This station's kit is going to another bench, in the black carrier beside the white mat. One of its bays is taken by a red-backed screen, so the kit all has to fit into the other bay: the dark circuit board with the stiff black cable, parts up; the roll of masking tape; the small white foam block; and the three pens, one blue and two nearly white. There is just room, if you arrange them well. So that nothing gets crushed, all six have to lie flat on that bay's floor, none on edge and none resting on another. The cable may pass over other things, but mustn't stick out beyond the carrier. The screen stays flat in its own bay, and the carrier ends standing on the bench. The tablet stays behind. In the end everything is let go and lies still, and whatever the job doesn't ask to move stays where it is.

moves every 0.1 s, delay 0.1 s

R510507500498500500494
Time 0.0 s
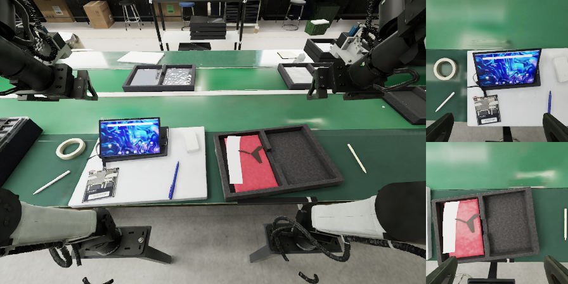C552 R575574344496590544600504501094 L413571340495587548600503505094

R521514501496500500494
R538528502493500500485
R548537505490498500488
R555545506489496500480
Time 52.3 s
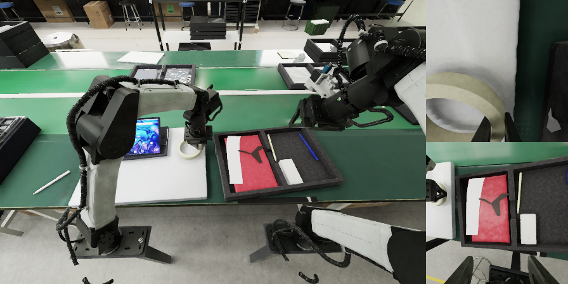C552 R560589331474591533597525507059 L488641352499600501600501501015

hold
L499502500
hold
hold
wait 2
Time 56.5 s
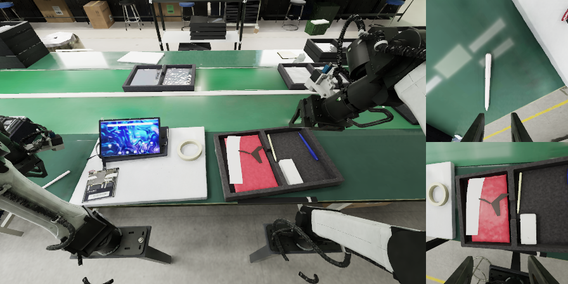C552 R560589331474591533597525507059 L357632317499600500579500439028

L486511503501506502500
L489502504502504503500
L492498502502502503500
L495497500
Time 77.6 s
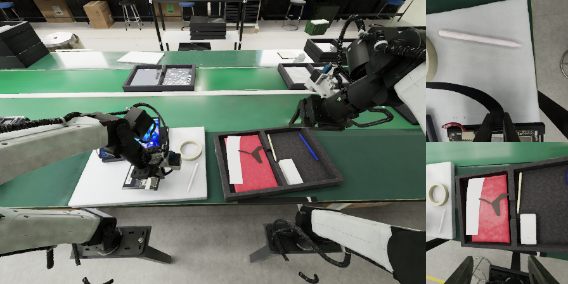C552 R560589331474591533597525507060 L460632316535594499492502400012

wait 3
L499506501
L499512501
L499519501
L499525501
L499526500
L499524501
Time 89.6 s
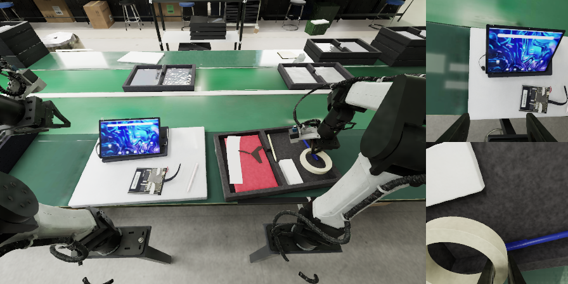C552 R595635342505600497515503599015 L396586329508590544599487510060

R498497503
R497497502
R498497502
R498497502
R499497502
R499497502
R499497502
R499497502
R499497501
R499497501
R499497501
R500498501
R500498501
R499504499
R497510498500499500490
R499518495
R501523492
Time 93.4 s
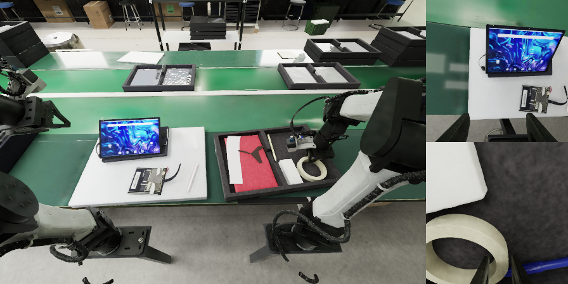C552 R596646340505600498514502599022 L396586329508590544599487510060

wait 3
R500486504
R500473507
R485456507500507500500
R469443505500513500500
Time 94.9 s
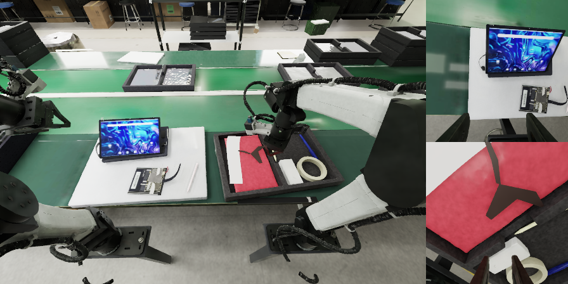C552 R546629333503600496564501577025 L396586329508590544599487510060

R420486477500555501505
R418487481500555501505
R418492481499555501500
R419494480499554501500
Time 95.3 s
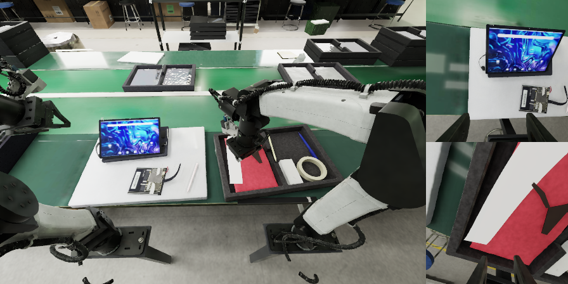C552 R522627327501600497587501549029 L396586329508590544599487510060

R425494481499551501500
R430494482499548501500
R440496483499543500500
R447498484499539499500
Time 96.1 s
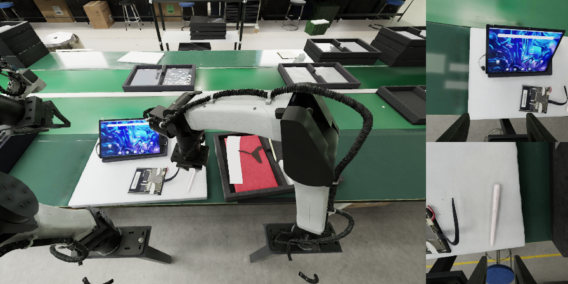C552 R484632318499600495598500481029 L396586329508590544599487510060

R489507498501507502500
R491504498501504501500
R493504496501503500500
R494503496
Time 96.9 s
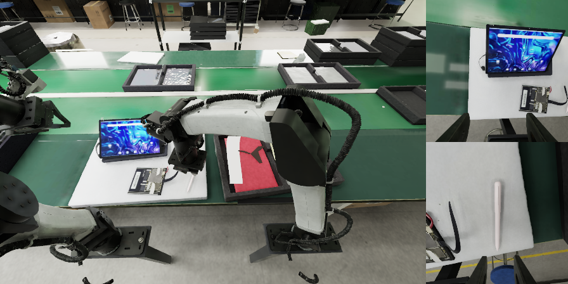C552 R482634318498600496597501476029 L396586329508590544599487510060

R498499501
R499499501
R499498501
R499498502
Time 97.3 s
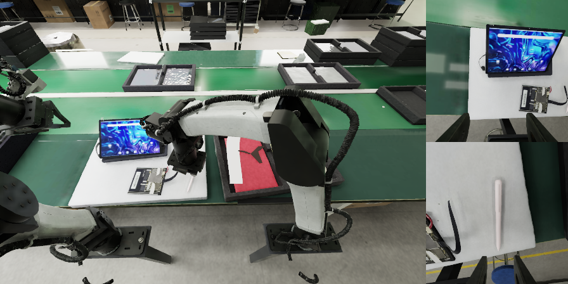C552 R482634317498600496597501475029 L396586329508590544599487510060

R499498502
R499498502
R500499502
R500499502
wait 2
R500505503
R500511504
R501518504
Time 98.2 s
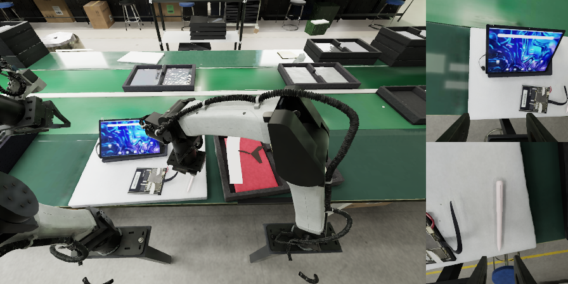C552 R481634318497600496597502475029 L396586329508590544599487510060

R502523502500501500500
R505527501
R506528501
R505525501
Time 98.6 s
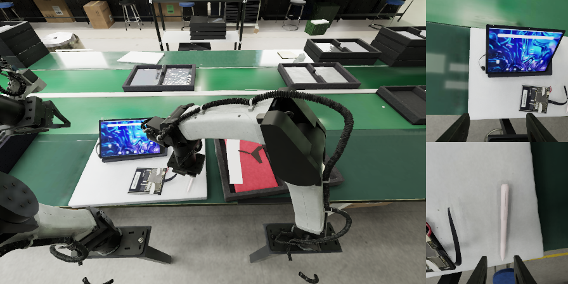C552 R481640318496600497597503475029 L396586329508590544599487510060

R504523501
R505519501
R505517501
R507513500
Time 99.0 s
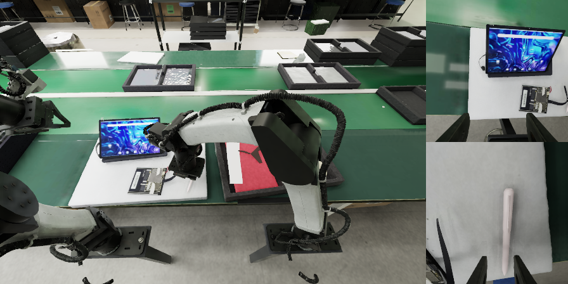C552 R480644319496600497597504475029 L396586329508590544599487510060

R507510500
R508508499
R508508499
R509508499
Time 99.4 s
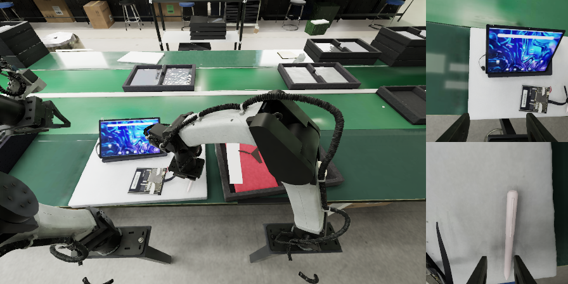C552 R479645319495600498597505475029 L396586329508590544599487510060

R509508499498500498500
R508506499
R504504499
R502502500
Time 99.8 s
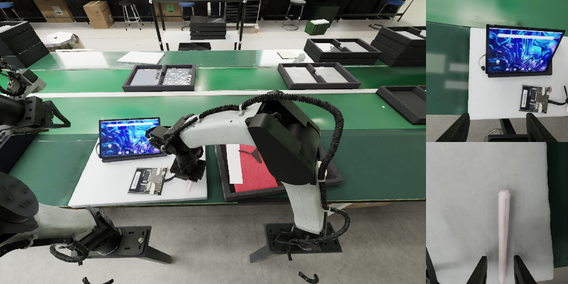C552 R481646318497600497597503475029 L396586329508590544599487510060

hold
hold
hold
hold
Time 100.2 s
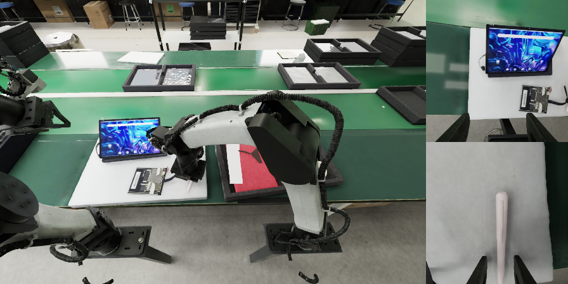C552 R482647318497600497597502475029 L396586329508590544599487510060

hold
hold
R499499499500500500470
R499499499500500500470
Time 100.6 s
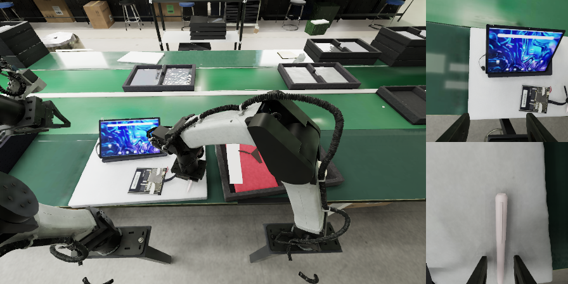C552 R482647318497600497597502475020 L396586329508590544599487510060

R499499499500500500489
R499499499500500500494
R499499499500500500494
R499499499500500500494
R500486500
R502473500
R519457506500499499494
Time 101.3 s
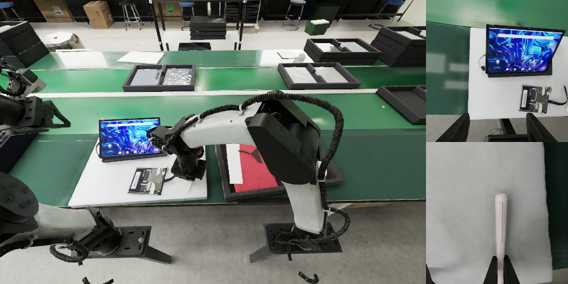C552 R482646318497600497597502475007 L396586329508590544599487510060

R536444512500497498494
R561443521500495497494
R576445526501493497494
R587459525501490495494
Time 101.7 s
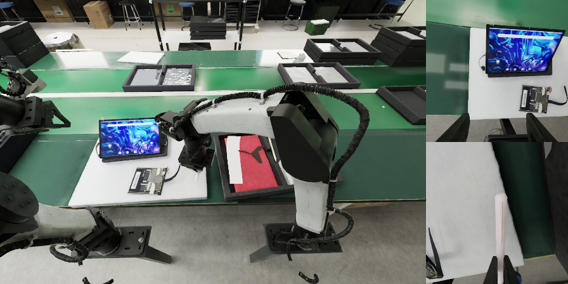C552 R494634326497600497597502475007 L396586329508590544599487510060

R593472521500488492494
R592482521500486491494
R591485522501485491494
R589488523501485492494
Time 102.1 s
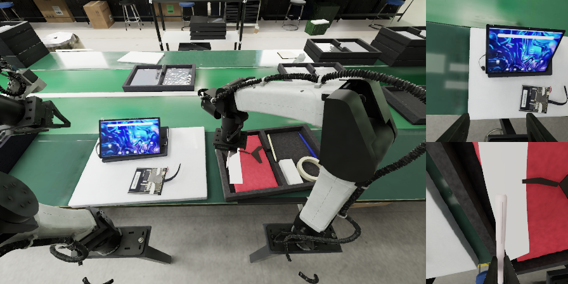C552 R519629335502600495598497479007 L396586329508590544599487510060

R589490523502484492494
R588492524502484492494
R586493524502483492494
R584492528503483492494
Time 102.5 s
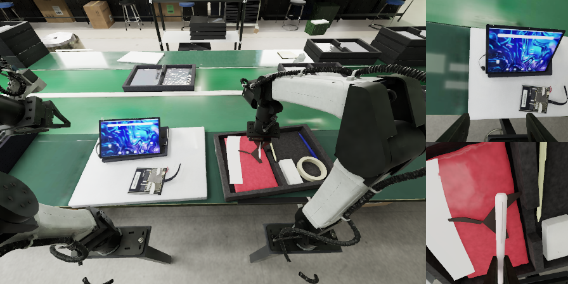C552 R551630344508599493599491487007 L396586329508590544599487510060

R582493530503483493494
R577494532503483493494
R571495535503484493494
R562496534504485493494
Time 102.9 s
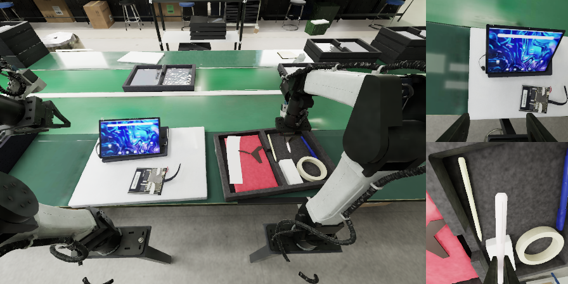C552 R574630350512599493599488495007 L396586329508590544599487510060

R556496531504486493494
R543503526504489494494
R534509522504491494494
R521512517504493495494
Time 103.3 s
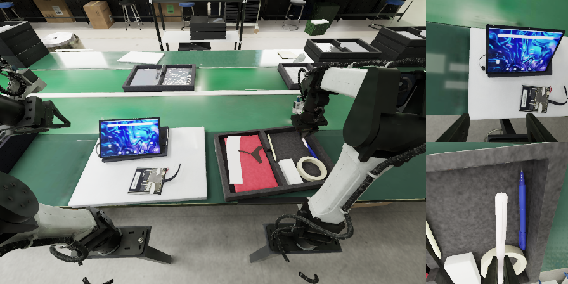C552 R590633357515599494599485504007 L396586329508590544599487510060

R514512514504495495494
R509507510504497496494
R507504506502499497494
R507500505502499497494
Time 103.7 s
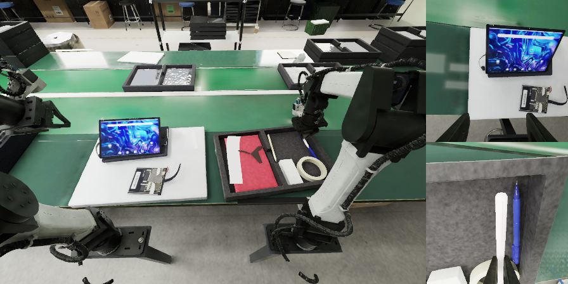C552 R592637359517598496598483508007 L396586329508590544599487510060

R507499504502500497494
R507498504502500497494
R507498503502500497494
R506498502501500497494
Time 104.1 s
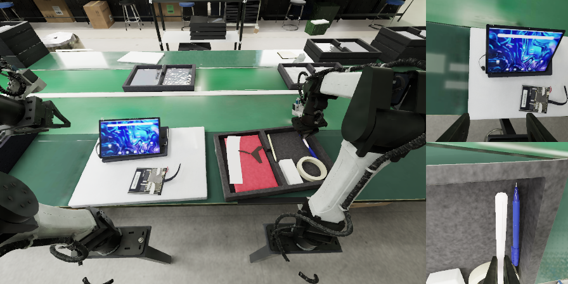C552 R593637360518598497598483509007 L396586329508590544599487510060

R504499501
R502499501
hold
hold
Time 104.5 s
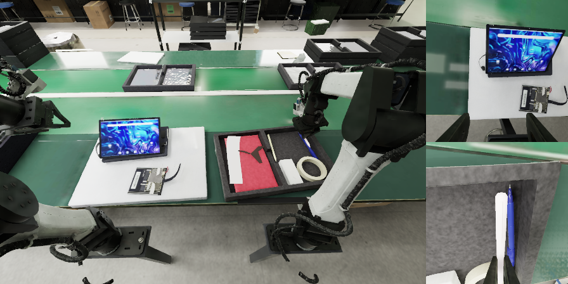C552 R594637360520598498598480509007 L396586329508590544599487510060

hold
hold
R502505497
R505511494500501500494
R506518492
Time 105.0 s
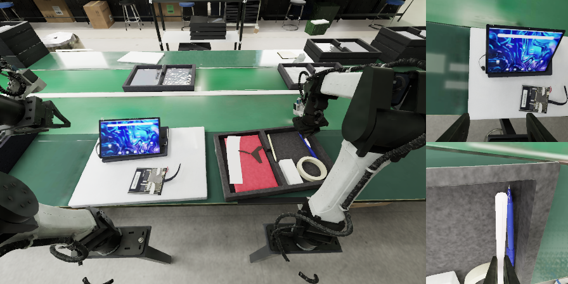C552 R595638360520598497598480509007 L396586329508590544599487510060

R507521493
R506519497
R506518499
R504516501
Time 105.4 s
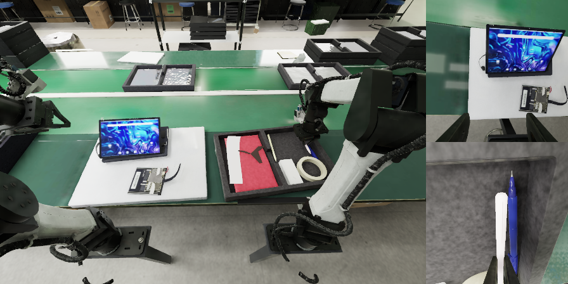C552 R597644357520598496598480508007 L396586329508590544599487510060

R503514501
R501510502
R501506501
R500503501
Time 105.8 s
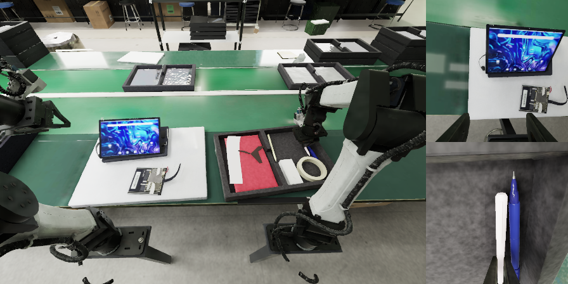C552 R597647357520598497598480508007 L396586329508590544599487510060

R500503499
R500503498
R500503498
R500503498
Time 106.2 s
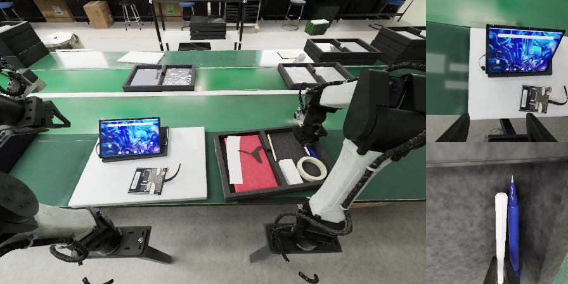C552 R597647358520598498598480508007 L396586329508590544599487510060

R499502499
hold
hold
hold
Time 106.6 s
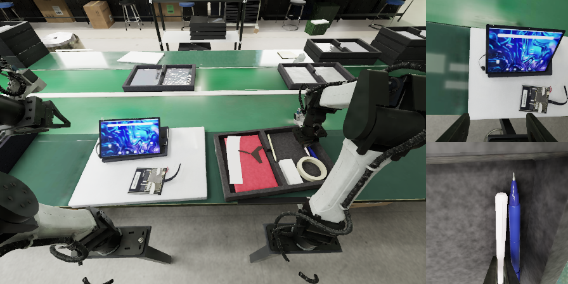C552 R598647357520598497598480508007 L396586329508590544599487510060

R499500500500500500514
R499500500500500500507
hold
hold
hold
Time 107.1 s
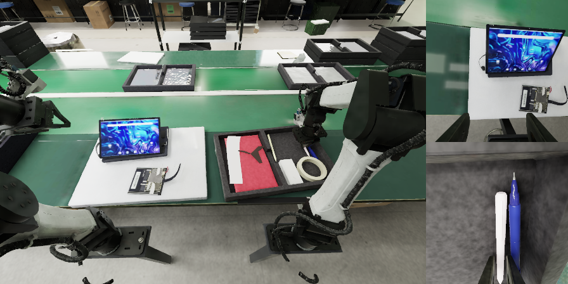C552 R597647357520598497598480508014 L396586329508590544599487510060

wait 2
R497487500
R494474500
R484453498500498500500
R474432496500496501500
R449433489500489502500
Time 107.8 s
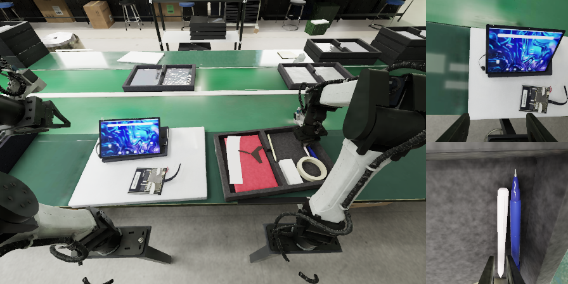C552 R596644357520598496598481510014 L396586329508590544599487510060

R430445478498484503500
R416465467494480504506
R414478461492479505506
R416485458491479505507
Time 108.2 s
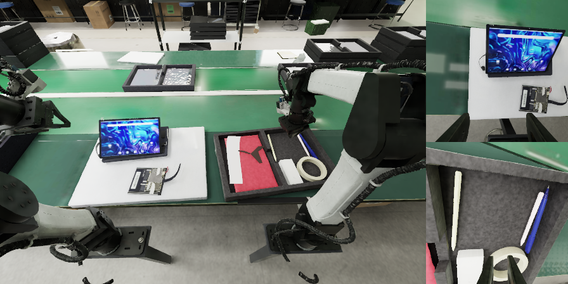C552 R571629354520598501592481534019 L396586329508590544599487510060

R418485459492480506500
R418484461494480506505
R418484461494480507500
R418483463494480507505
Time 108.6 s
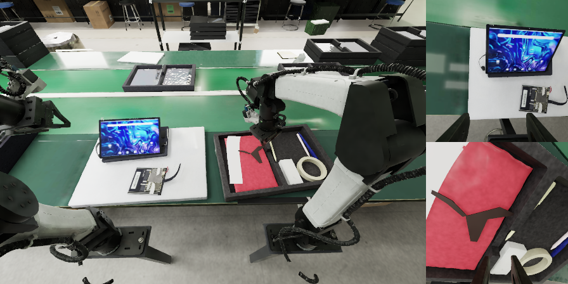C552 R543629344518598499579486560025 L396586329508590544599487510060

R417482466495481507500
R417485468495481507505
R418491467493480505500
R420493466492480504500
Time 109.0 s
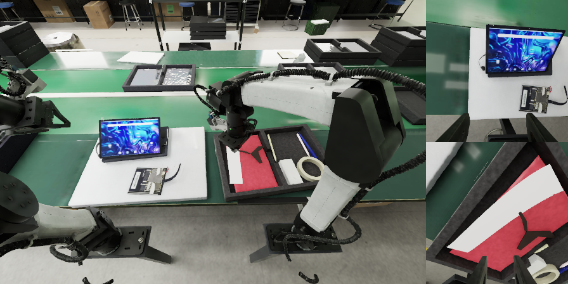C552 R515626336512599503560491579031 L396586329508590544599487510060

R420492466493480504500
R421492466493479504500
R423493465493479503500
R429495466493479503500
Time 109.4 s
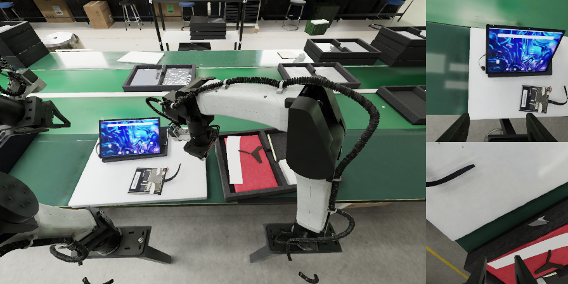C552 R490626329507600503542494591031 L396586329508590544599487510060

R436496467493479502500
R448497469494481500500
R454498472494482500500
R469506475494485499500
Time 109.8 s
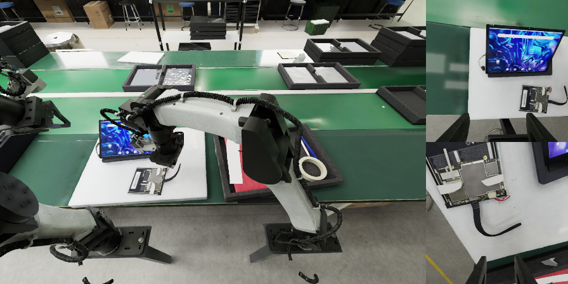C552 R464627321502600503521496598031 L396586329508590544599487510060

R480514479494488498500
R494516483494492497500
R497514487495495498500
R498506489496497500500
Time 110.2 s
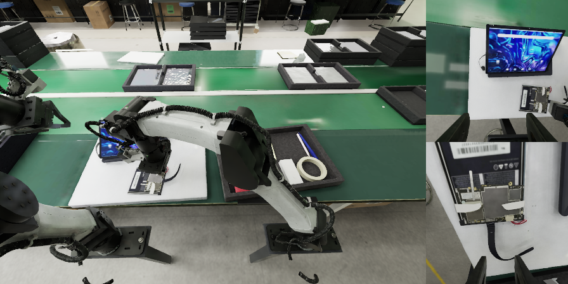C552 R460632319504600502513498599031 L396586329508590544599487510060

R498503489497497500500
R496501489497497501500
R495499490497497502500
R496499490497497502500
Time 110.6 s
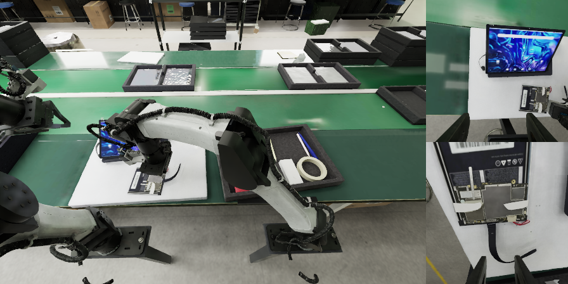C552 R460633318505600501513498599031 L396586329508590544599487510060

R496499491497498501500
R496498492497498501500
R497497494
R498497497
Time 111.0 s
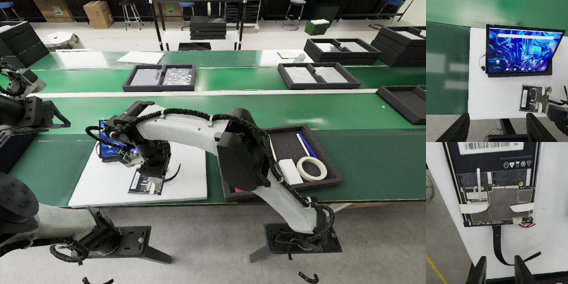C552 R460634316505600499511500599031 L396586329508590544599487510060

R499497499
R500497500
hold
R502500500
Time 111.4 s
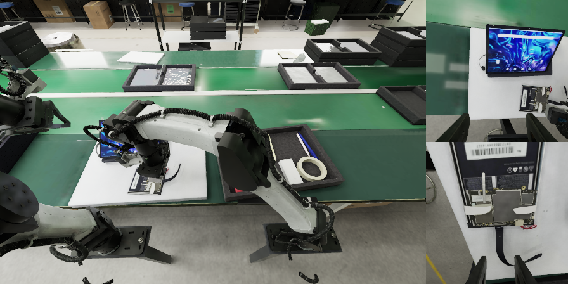C552 R458633316503600499510501599031 L396586329508590544599487510060

R503500500
R503501500
R503502500
R503502500
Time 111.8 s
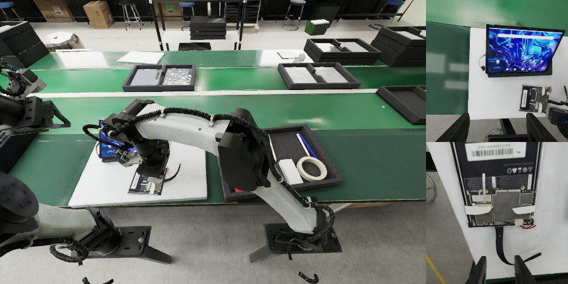C552 R459632316503600499510501599031 L396586329508590544599487510060

R502502500
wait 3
R502507501
R504513501
R503519501
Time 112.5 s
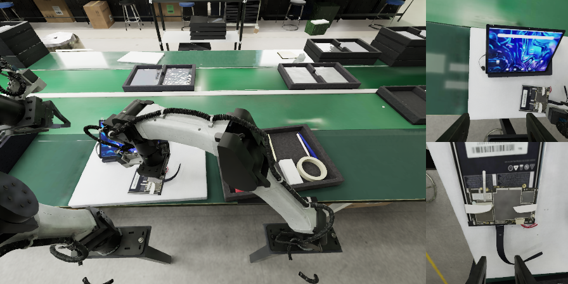C552 R460633315505600498510502599031 L396586329508590544599487510060

R499520503
R491516506503501505500
R488517506503501506500
R488515506503501506500
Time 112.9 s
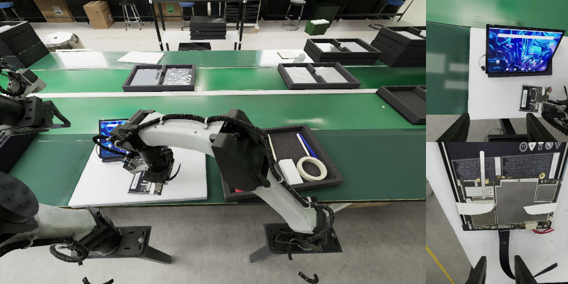C552 R462641315508600496510503599031 L396586329508590544599487510060

R490516505503501505500
R491515505502501504500
R493514504502501504500
R493510504502501504500
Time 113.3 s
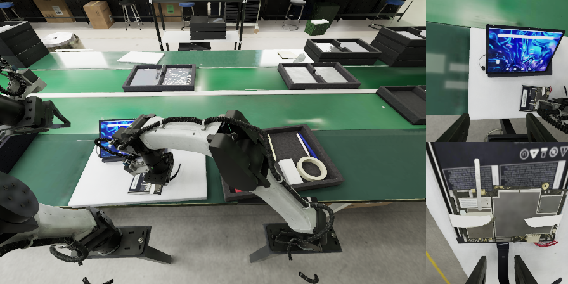C552 R461644315506600497510502599031 L396586329508590544599487510060

R495508503502501503500
R494504504502501503500
R494503504502501503500
R495503503502501503500
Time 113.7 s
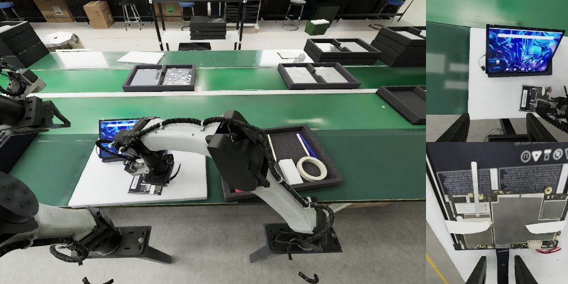C552 R460645315506600497510502599031 L396586329508590544599487510060

R495503503502501503500
R496503503
R497500502
R498498502
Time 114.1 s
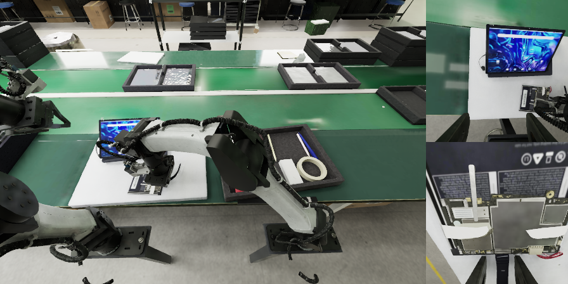C552 R460647315505600498510502599031 L396586329508590544599487510060

R498498502
R497498502
R497497501
R497497501
R497497501
R497497501
R497497501
R497497501
R497497501500500501475
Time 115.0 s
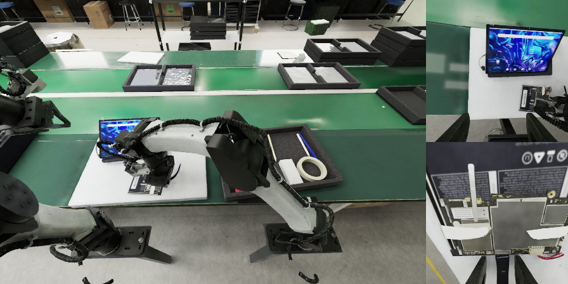C552 R460647315505600498510502599031 L396586329508590544599487510060

R498497501500500501475
R498497501500500501488
R501498500500500500494
R502498499499500499494
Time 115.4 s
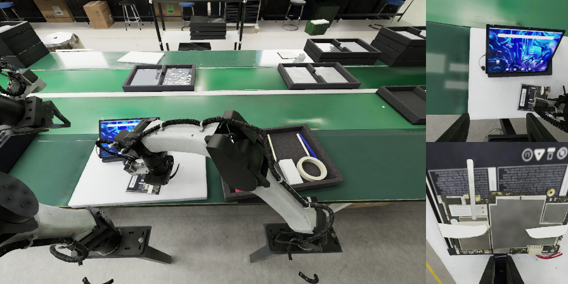C552 R459647316503600499511501599013 L396586329508590544599487510060

R503498499499500499494
R504485499
R504473499
R520457498499506499490
R537446498499511499490
R564447496499519499490
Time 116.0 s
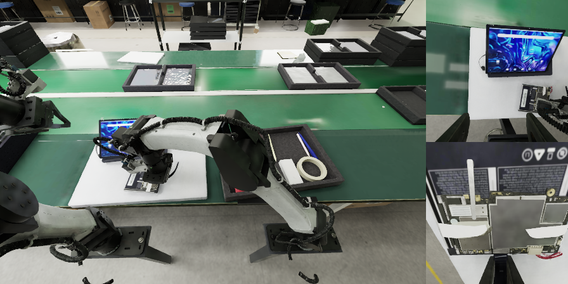C552 R459643316503600499512500599013 L396586329508590544599487510060

R582452498499526499490
R590464503499531500490
R584474508500532501490
R580484511501532502490
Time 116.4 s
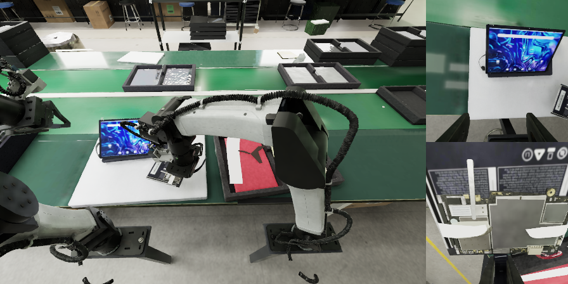C552 R485629314506600497536501593013 L396586329508590544599487510060

R577489513501531502490
R577494516502531503490
R577497519502531502490
R577500520502530502490
